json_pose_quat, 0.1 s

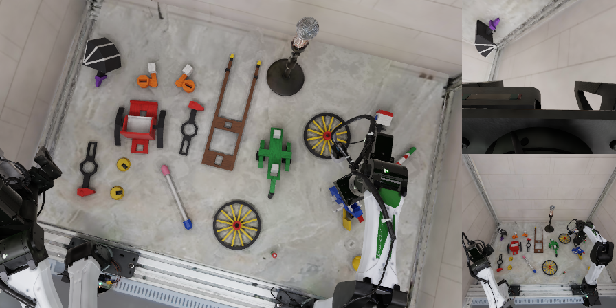R 353 -311 134, -6 -6 -100, -64 77 -1, 49. L 217 465 267, 65 47 -60, -66 74 -14, 90. Camera 236 -15 1139, 13 3 -99, 24 -97 0
{"right": {"position": [0.353, -0.311, 0.134], "rotation": [0.036, 0.342, -0.939, 0.016], "gripper": 0.049}, "left": {"position": [0.217, 0.465, 0.267], "rotation": [0.438, -0.347, 0.823, 0.101], "gripper": 0.090}}

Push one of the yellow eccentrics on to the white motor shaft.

{"right": {"position": [0.345, -0.313, 0.120], "rotation": [0.047, 0.357, -0.933, 0.020]}}
